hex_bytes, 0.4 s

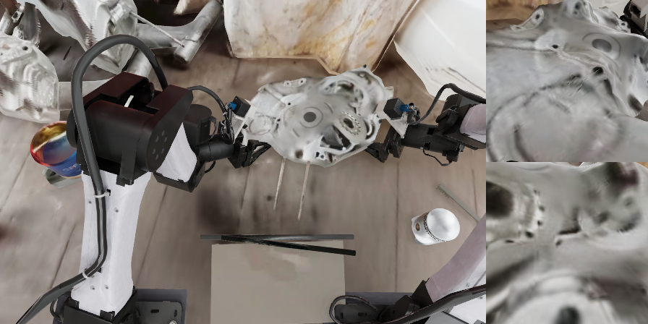R 304 661 359, -75 49 46, 45 -13 88, 92. L 40 653 326, 85 37 38, 50 -33 -80, 58. Camera 684, 0 93 37, 100 0 0

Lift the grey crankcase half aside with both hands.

7E283F7E08467E47DD0007E78137EC80080080060A
